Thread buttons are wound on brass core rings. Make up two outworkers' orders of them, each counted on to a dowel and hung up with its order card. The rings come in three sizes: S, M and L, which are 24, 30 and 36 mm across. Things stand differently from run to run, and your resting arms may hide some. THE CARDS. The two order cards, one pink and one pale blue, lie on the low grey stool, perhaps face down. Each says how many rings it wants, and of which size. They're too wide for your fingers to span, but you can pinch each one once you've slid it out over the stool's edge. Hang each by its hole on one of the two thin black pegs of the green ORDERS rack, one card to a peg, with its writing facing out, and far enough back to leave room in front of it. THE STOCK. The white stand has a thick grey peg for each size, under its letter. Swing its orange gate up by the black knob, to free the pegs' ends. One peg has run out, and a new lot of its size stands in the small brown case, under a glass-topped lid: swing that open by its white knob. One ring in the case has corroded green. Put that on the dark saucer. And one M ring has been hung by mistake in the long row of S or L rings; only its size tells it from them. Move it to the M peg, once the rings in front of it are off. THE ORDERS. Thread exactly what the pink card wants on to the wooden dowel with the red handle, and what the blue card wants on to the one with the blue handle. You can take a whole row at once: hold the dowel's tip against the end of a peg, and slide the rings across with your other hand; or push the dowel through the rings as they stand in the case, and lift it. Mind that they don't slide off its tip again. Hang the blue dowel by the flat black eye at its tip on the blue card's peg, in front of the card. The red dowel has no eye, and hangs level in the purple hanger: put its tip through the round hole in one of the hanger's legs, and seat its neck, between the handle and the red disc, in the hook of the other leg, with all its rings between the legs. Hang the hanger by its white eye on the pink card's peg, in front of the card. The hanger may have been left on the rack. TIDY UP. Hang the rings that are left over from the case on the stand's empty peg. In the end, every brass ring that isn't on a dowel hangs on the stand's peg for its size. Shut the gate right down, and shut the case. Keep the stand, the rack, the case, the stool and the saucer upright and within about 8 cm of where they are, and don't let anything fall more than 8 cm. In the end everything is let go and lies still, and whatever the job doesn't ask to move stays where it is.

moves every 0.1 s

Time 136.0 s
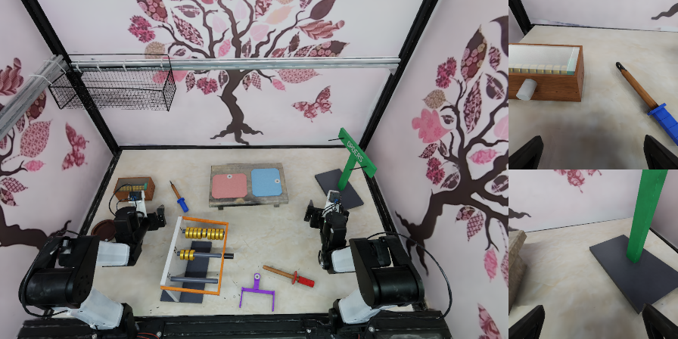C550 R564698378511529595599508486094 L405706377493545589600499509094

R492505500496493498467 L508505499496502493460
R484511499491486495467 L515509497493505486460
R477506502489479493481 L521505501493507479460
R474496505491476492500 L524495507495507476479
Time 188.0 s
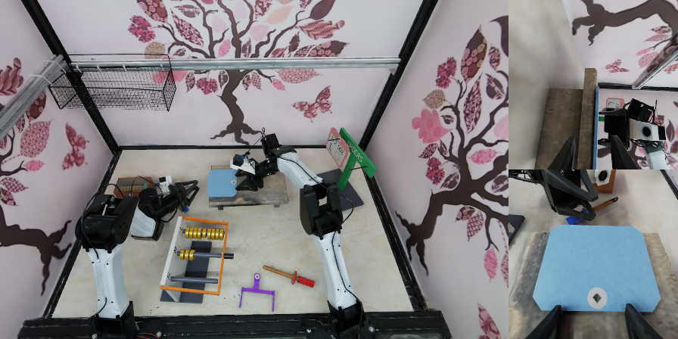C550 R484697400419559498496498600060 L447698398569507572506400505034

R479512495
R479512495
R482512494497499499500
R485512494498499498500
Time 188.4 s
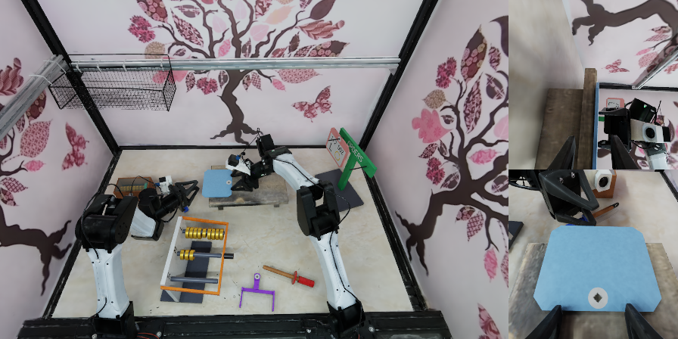C550 R480697399418557497496498600060 L447698398569507572506400505034

R491511494497499498500
R496509493497499497500
R499504492497499497500
R501499492497499497500
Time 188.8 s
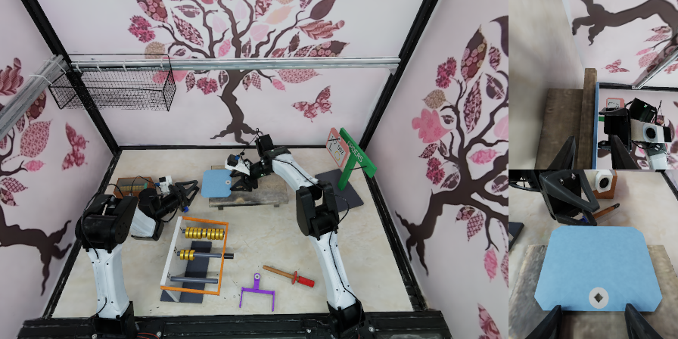C550 R479697399418558497496499600060 L447698398569507572506400505034

R502493490497500497500
R503487490498500498500
R503483492
R503480491500500499500
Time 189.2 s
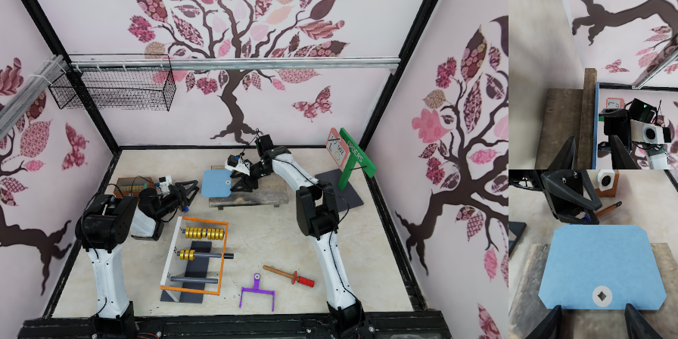C550 R479697398419558496495501600060 L447698398569507572506400505034

R503480491
R501481492
R501481493
R500481494
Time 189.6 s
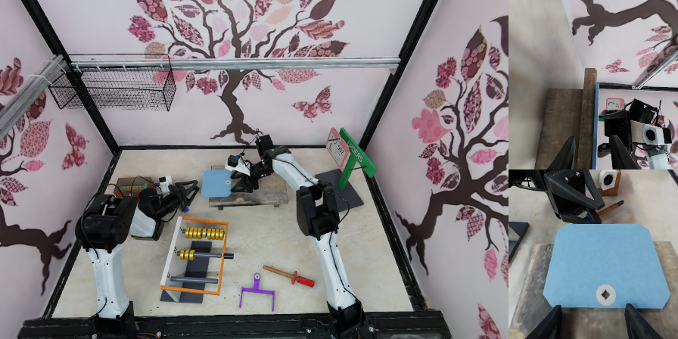C550 R480697397419559495495502600061 L447698398569507572506400505034

R501481494
R500481494
R500482496
R500487498
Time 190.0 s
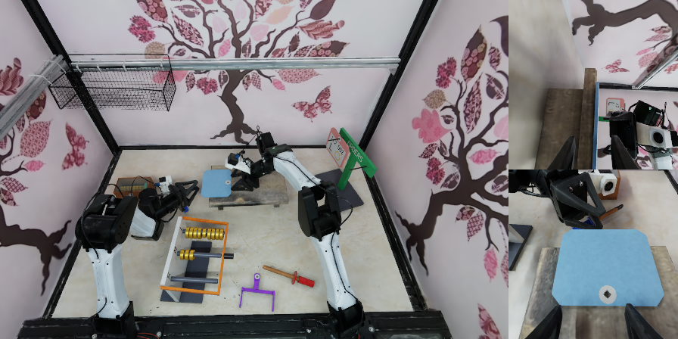C550 R480693396419559496496501600061 L447698398569507572506400505034

R500496499
R499503499
R499506499
R499505500
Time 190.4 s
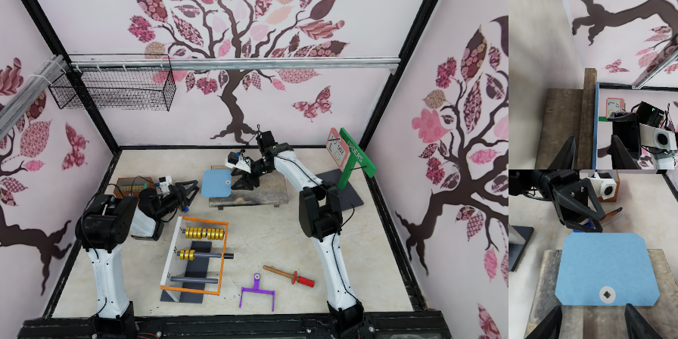C550 R481691396419559496496500600061 L447698398569507572506400505034

R499504500
R499503500
R499503500
R499503500
R499503500
R499503500
R499503500
R499502501
R499502501
R499502501
R500502501
R500502501
hold
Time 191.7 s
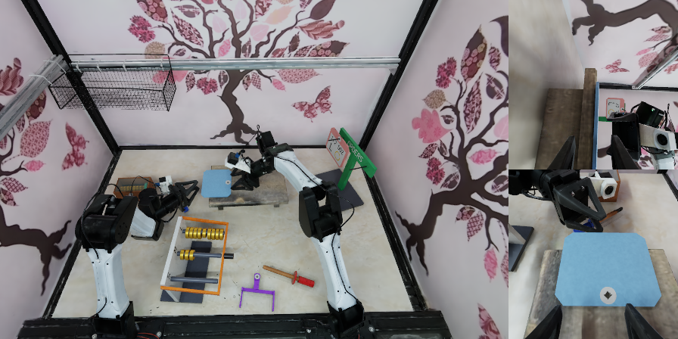C550 R480692396419559496495500600061 L447698398569507572506400505034

hold
L505500505500499500500
L510501509500498500500
L514501514
L517502514
L516502511
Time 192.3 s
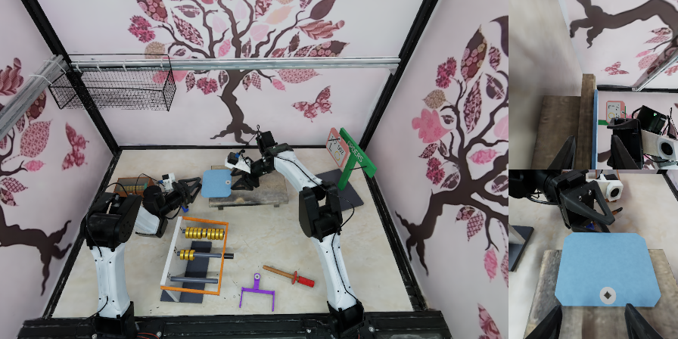C550 R480692396419559496495500600061 L450698402568506573506400504034

L513502509
L510502508
L510501508
L510501507
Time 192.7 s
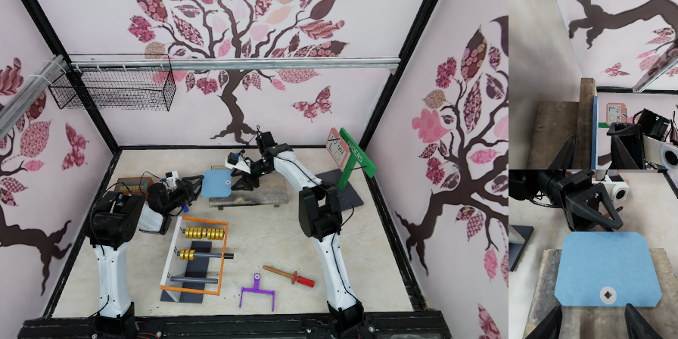C550 R480692396419559496495500600061 L452698404567507574506400504034

L511501506
L510502505
L508501504
L507501503499501499500
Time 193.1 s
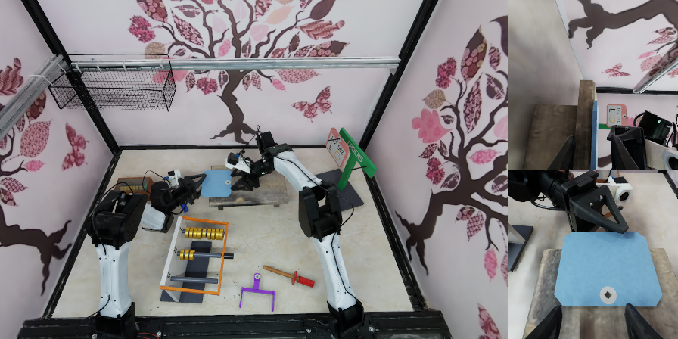C550 R480692396419559496495500600061 L454698406567507574506400504034

L506500501499501499466
L506500501499501499466
L506500500499501499485
L505508498496501500500
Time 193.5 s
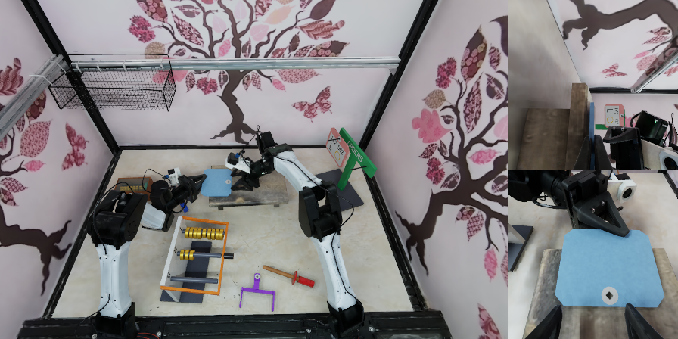C550 R480692396419559496495500600061 L454697407567504574505400501004

L505507497496501500500
L505507497496501500500
L505507498496501500497
L504507498497501500497
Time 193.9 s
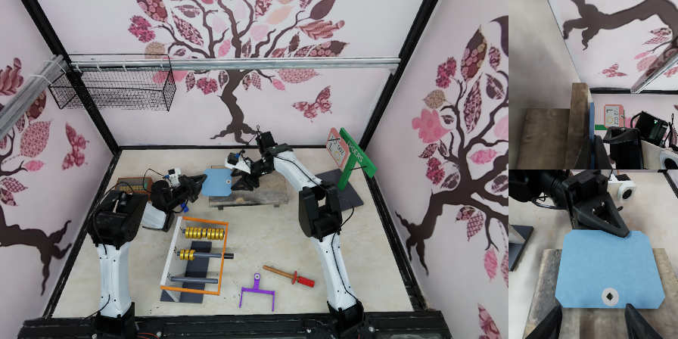C550 R480692396419559496495500600061 L454697407567505574505400502004

L503507498
L502507498
L502506498
L502506498
L501506498
L502506498
L501506498
L501506498
L501506498
L501506498
R502488501508500503470 L499503497496501501497
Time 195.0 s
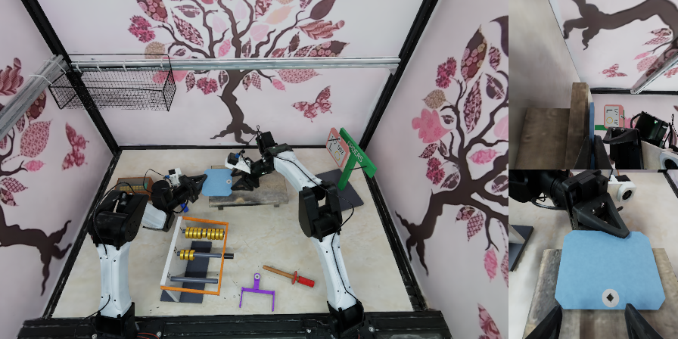C550 R480693396419559496495500600054 L455697407567505574504400502003

R504476503516501506470 L497499496494501501497
R510467491518502507483 L497493493494501501497
R514447484522502509500 L497488490493502501497
R518435482524503510500 L497483488494503501497
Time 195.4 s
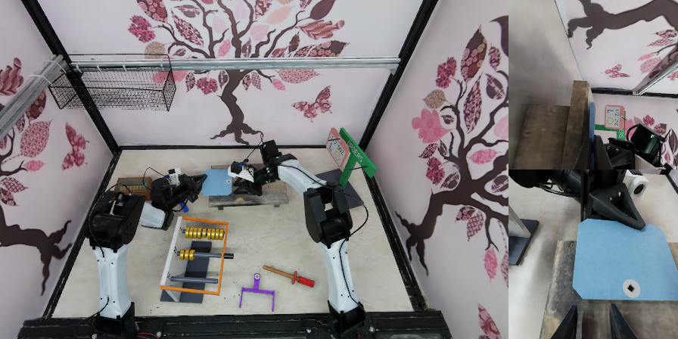C550 R483693389418557500496493600031 L455696406567510573505400508003

R515440490522503509500 L497482488496503500497
R516450488519503508500 L502479484496505499497
R517460483516503507500 L507475480495507498497
R521464474514503507500 L511471476494509498497
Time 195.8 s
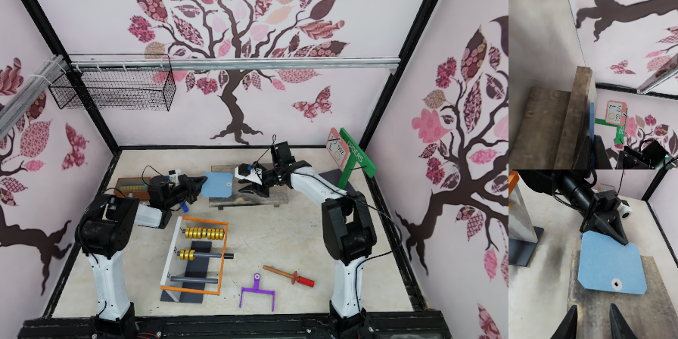C550 R489683382415551510499479598031 L456695402570517569506402518003

R517463480513503506500 L511471479496508498497
R517456482515503507500 L512466478497509497497
R518456480515502508500 L513460478498509496497
R522460473514503507500 L515454474497510495497
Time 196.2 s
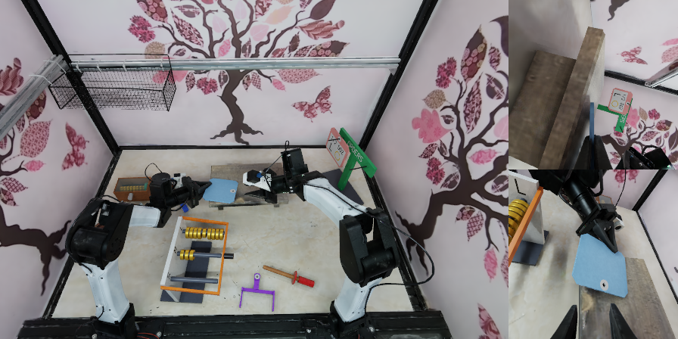C550 R495675375413546517502469595031 L461694395577526559509405531004

R518464477512502507500 L513453479500508495497
R521457470515502508500 L517443474499510494497
R526453461518502509500 L522437469497512493497
R534449450520503510500 L529425463496515492497
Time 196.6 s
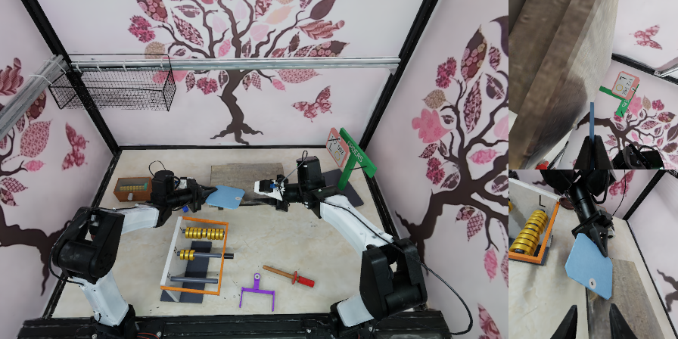C550 R503666364412539525507458591031 L469688384583532545511410543004

R523455465517502509500 L522430476501511492497
R522454465518501509500 L523424477502511491497
R525459463517502509500 L524425472499512491497
R534459452518504509500 L531419464496515491497
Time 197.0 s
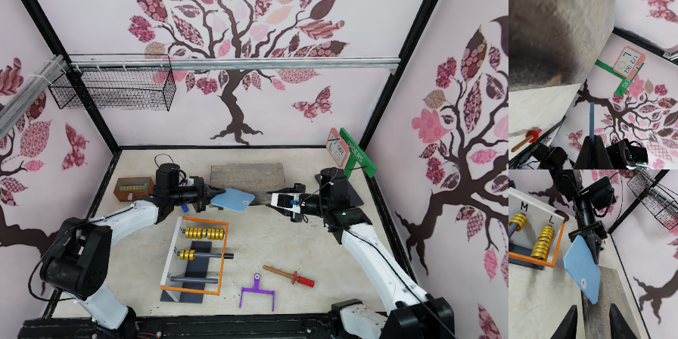C550 R512654352410527534514443581031 L478676374590533529515415550004

R524462463515502508500 L524426473501512491497
R522459462516501508500 L523427471500513491497
R525464461514501508500 L523431468496513491497
R525475467511503506500 L525432466494514491497
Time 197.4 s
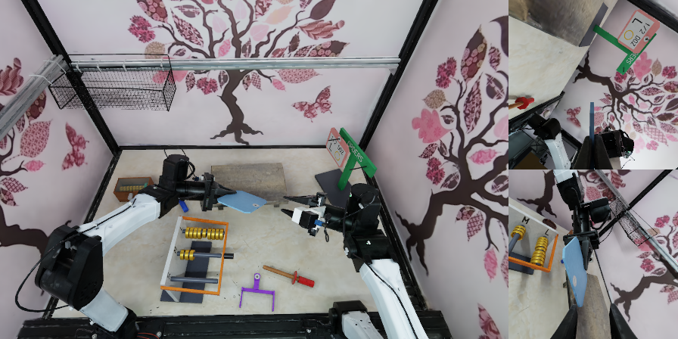C550 R521641341410512542523430568031 L488664364594531512520420556004

R516477471510502505500 L525431464494514491497
R507486481505499503500 L517439469495511491497
R504497492 L512444475497509492497
R503500497 L509447480499507492497
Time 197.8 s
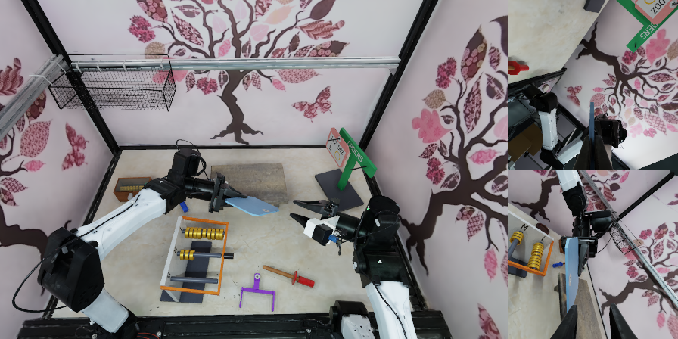C550 R524636334410506543524425561031 L496656354595530496526427563004

R501500497 L508447484502506491497
R501501498 L507451487503505491497
L505455490504504491497
L503457493505503492497
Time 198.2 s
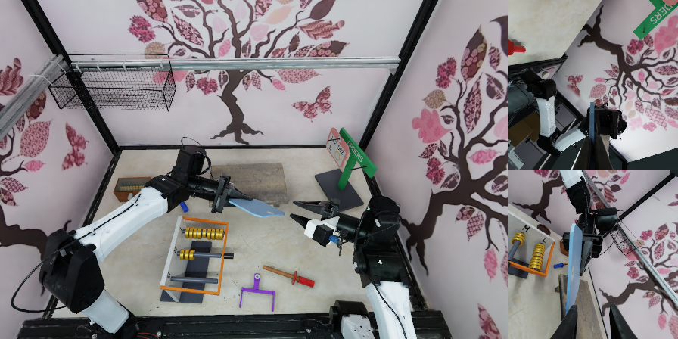C550 R524636334409506542524425562031 L499651350595528488528430566004

L502458495506503492497
L502459497506502492497
L502462497506502492497
L501465499506501492497
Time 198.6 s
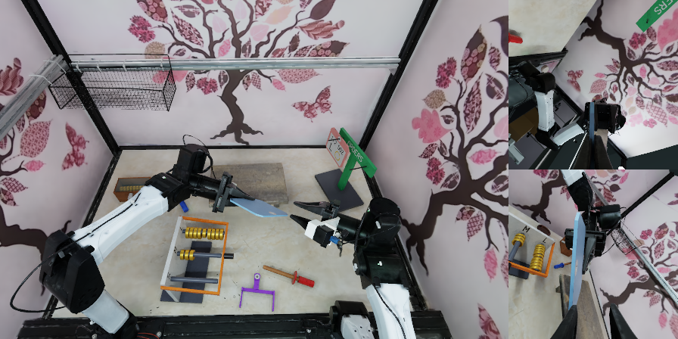C550 R524636333410505542525426562031 L501648347595527485530431566004

L501466500507501492497
L501465501508501492497
L501465502508501492497
L500467503508500492497
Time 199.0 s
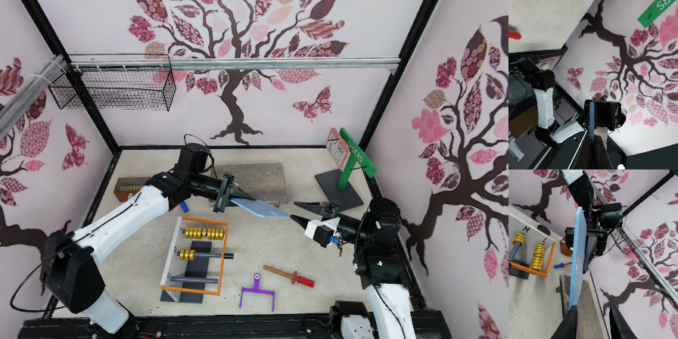C550 R524636333410505542525426563031 L501647346595527484530431566004

L499470504508500492497
L498471504508500492497
L498471504508500492497
L498471504508499492497
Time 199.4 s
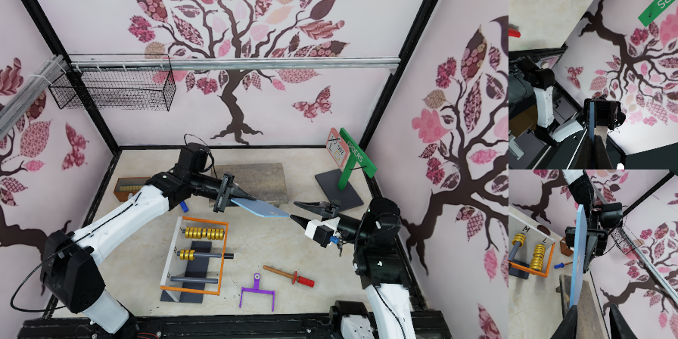C550 R524636333410505542525426563031 L501646346595526484530432567004

L498472505508499492497
L499474503509499493497
L498477502508500494497
L498482501507500496497
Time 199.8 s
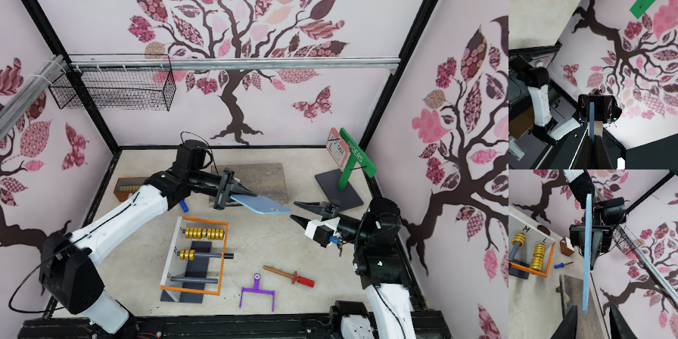C550 R524636333410505542525426563031 L502641347596522484527427563004

L498489501504500498497
L498497501
L499503501
L499505501
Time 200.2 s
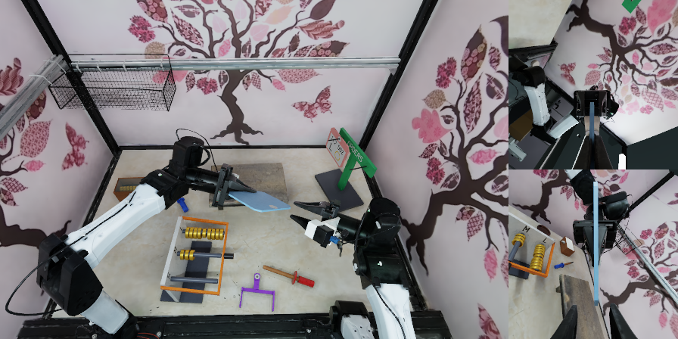C550 R524636333410505542525426563031 L501638347597520485525425561004

L500505500
L500505500
L500505500
L500504500
L500504500
L500504500
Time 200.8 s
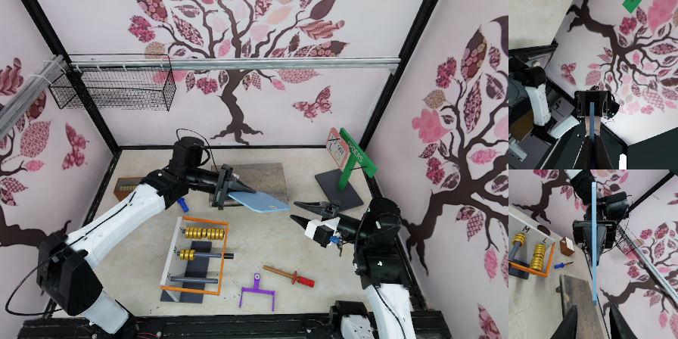C550 R524636333410505542525426563031 L501638347597521485526425561004

L500503500
L500502500
L500502501
L501502501
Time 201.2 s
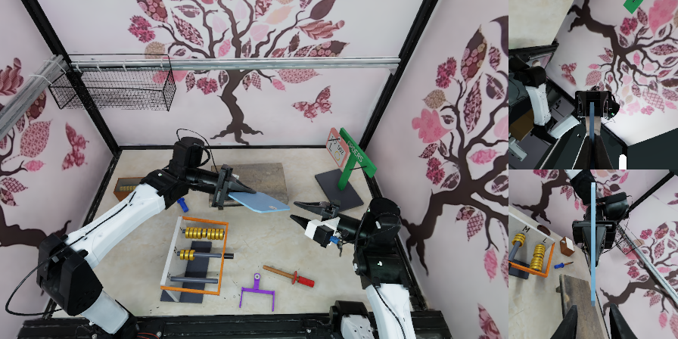C550 R524636333410505542525426563031 L501639347597521485526425561004

L501502501
R495499505500504500500
R490498509499507500500
R491498509499507500500 L501502501
R491497508500505500500
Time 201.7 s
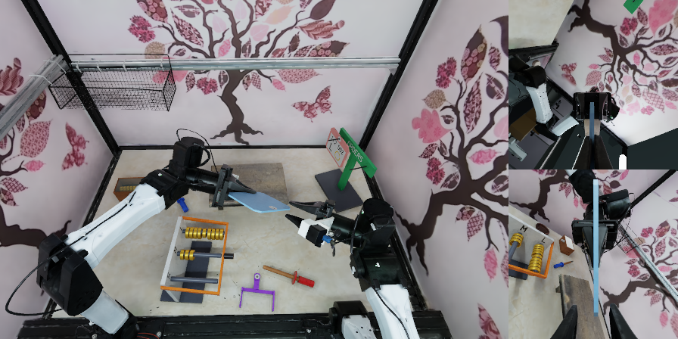C550 R522637334411507545526426562031 L501639347597521485526425561004

R493496508501504501500
R491495506
R490496506
R491496506
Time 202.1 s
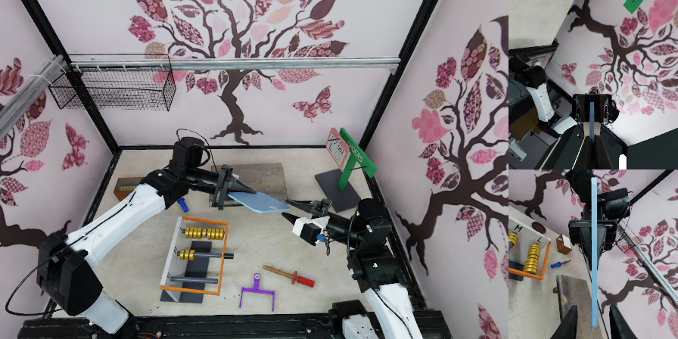C550 R519636335412506546527426561031 L501639347597521485526425561004

R491497506500500501500
R492497504
R493497502500499501500
R495496501501499501469
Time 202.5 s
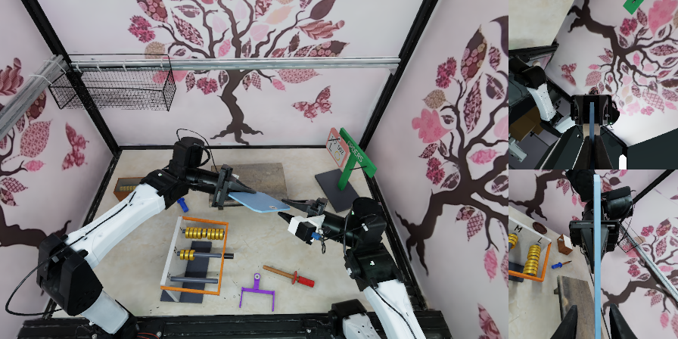C550 R517637336412507546526426562022 L501639347597521485526425561004

R497496501501499501469
R498496502501499501488
R497497500
R497497500
R497497500
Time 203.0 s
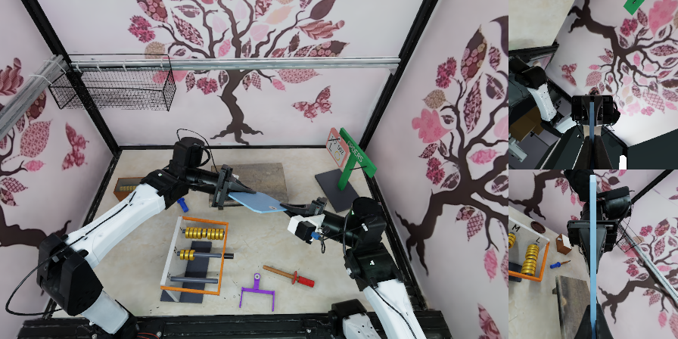C550 R517637336412507547527426561004 L501639347597522485526425561004

R497497500
R498497500
R498497499
R498496498
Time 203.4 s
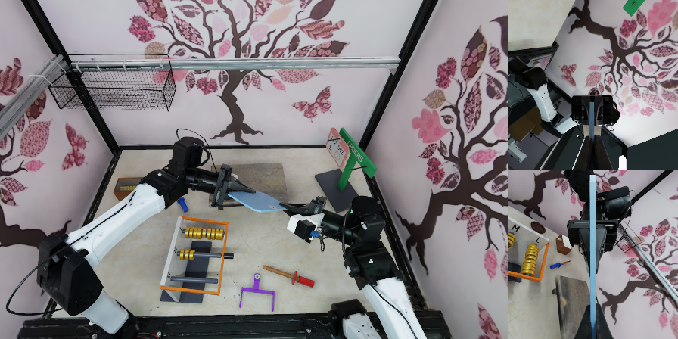C550 R517637337412507546527426562004 L501639348597522486526426562004

R499497498
R499497498
R499496498
R499497498
R499497498 L500499500501500499527
R499497498 L500499500501500499527
R500497499 L500500499500500500520
R502497500 L500502498
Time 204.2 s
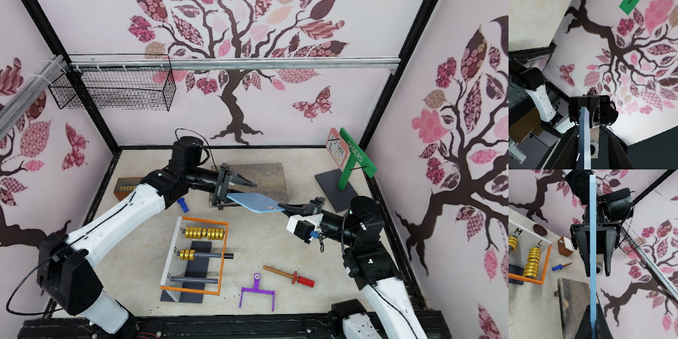C550 R516637336411507545526427563004 L501638348597520486524424561029

R502497501 L499503498
R502497501 L499503498
R501498501 L490504497498501502500
R501498500 L481504495497503502500
R501498500 L475502501499501502500
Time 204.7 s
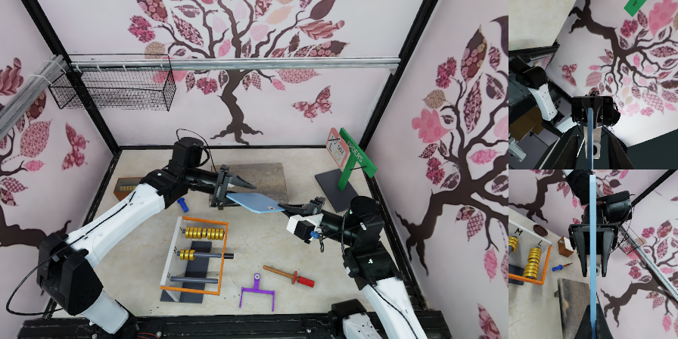C550 R516636336411506545526427563004 L500640348596522485526426562029

R501498500 L472498506501500502500
R501498500 L491497512505499502500
R501498500 L511497515509499502500
L522498518510499502500
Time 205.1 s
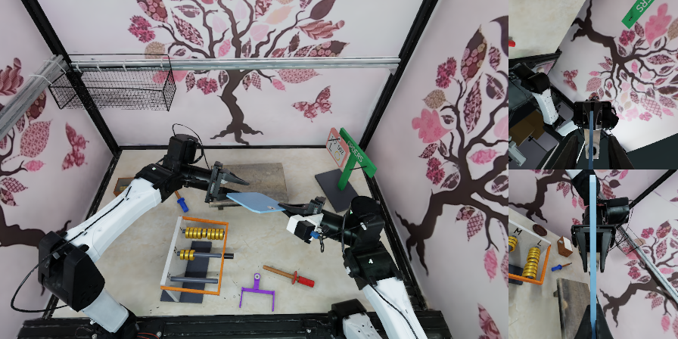C550 R516636336411506545526426562004 L497642352596525488527426562029

R506503504496504500498 L531506519509498504500
R511507508492508499498 L534508521509498505500
R515511511488510499498 L537507522511498504500
R512512508488508499498 L526502517509498503500
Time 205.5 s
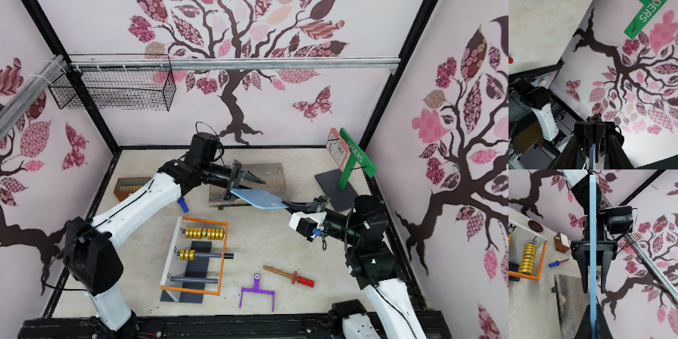C550 R519636338414508550529427562004 L508647357594532490531425559029

R514519509484510499498 L514499511507498501500
R516525510479512499498 L506493507506499500500
R522526514476516499498 L503490505506500499500
R526525516475519499498 L503489504506500498500
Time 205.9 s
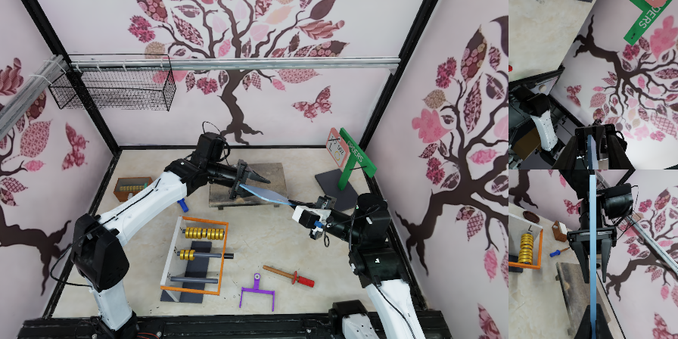C550 R524639341420516558536435567004 L510648359594533492532425558029

R529525517474520499498 L502491502504500498500
R530526517474520499498 L502492502504501499500
R530528516473520499498 L502492502504501498500
R530529516473521499498 L502491501504501498500
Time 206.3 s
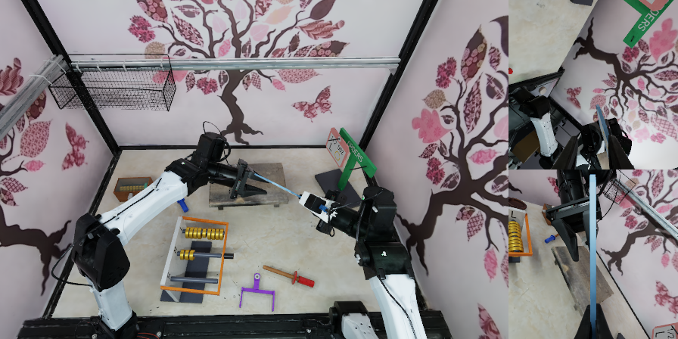C550 R532641346431527567547446570004 L511649360594534493532425558029

R534534519471524498498 L501490499503502498500
R534535518471523498498 L501490499503502498500
R532530514473522499498 L501492499502501498500
R531526512475522499498 L500498498
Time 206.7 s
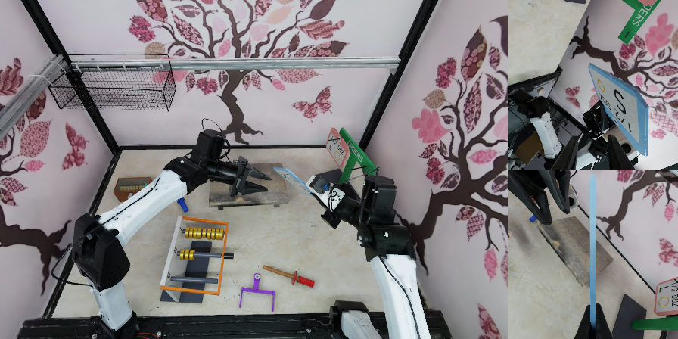C550 R542648354448546572562461569004 L511646360594533493531422555029

R531526511475522499498 L500501498
R531525510476522499498 L500501498
R532525510475522500498 L500501499
R531526509475521500498 L500502499
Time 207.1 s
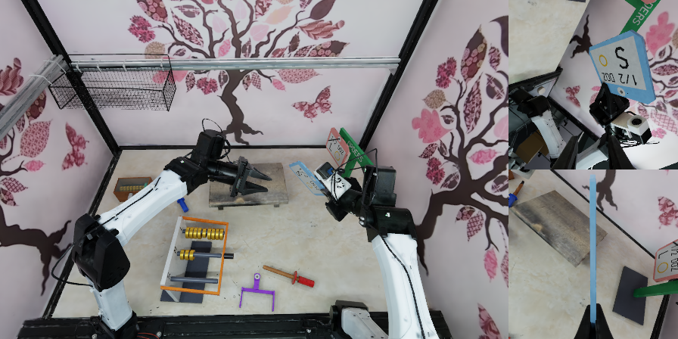C550 R551652359464561571574473561004 L511646360594533493531422554029

R531526508475521500498 L499502499
R530525506475521499498 L499502499
R529525505475522499498 L499502499
R529524504475522499498
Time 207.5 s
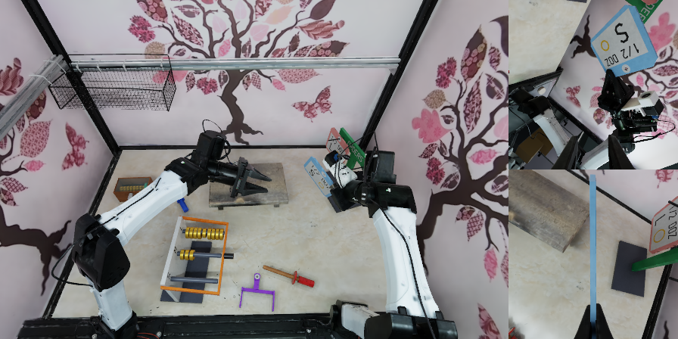C550 R560656365478574563585483550004 L511647360594533493531422555029

R530524505475522499498
R532524506475522499498
R530524505475521499498
R526523502477519500498 L499498500
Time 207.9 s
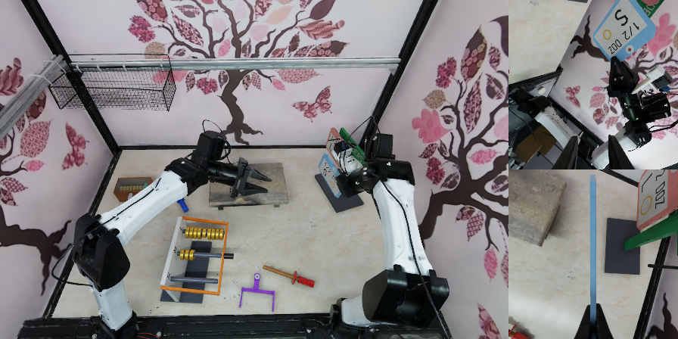C550 R569660371490585551593490535004 L511647360594533493531423555029

R520521497480516500498 L499498500
R516517494484512500498 L499498500
R513514493487508500498 L499498500
R511512493490505500498 L499498500
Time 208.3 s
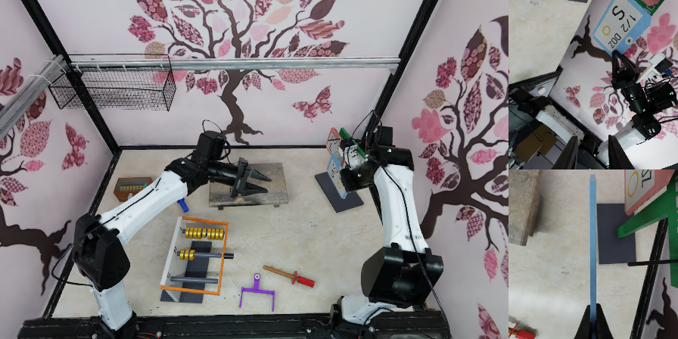C550 R574662374496590543596492526004 L511647360594533493531423555029

R509512494491504501498 L500498499
R507512494491503501498 L500498500
R507511496492502501498
R505511495492502501498
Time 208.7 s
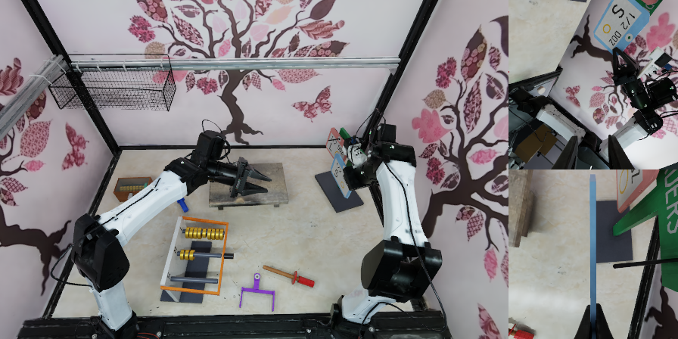C550 R577663375497591541597493524004 L511646359594532493531423555029

R504511493493502500498
R502511493493501501498
R501510492493501501498
R501510492493501501498
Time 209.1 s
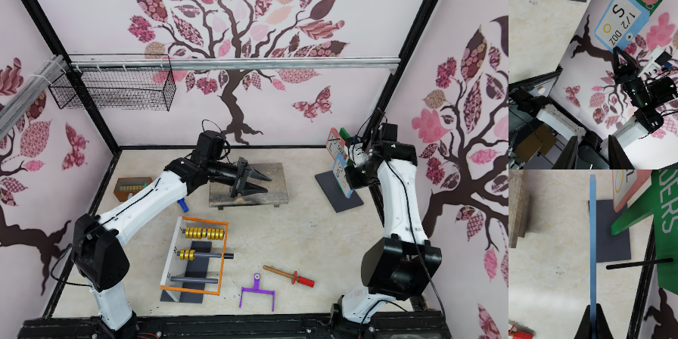C550 R578663375497591541597493523004 L511646359594532493531423555029

R500510492493501501498
R499510492493500501498
R499510492493500501498
R499510492494500500498
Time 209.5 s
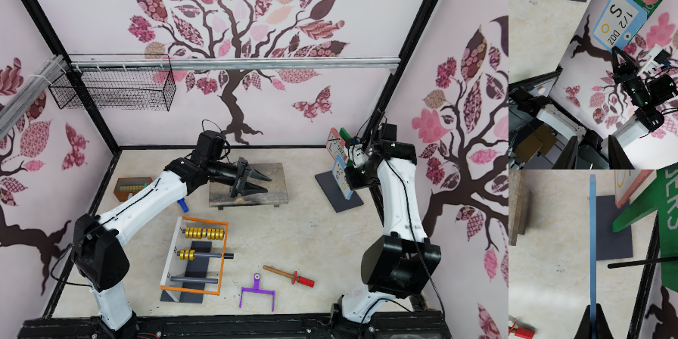C550 R578664375497592538597494523004 L511646359594532493531423555029

R499506494496500500498
R500503496
R499503498
R499502499
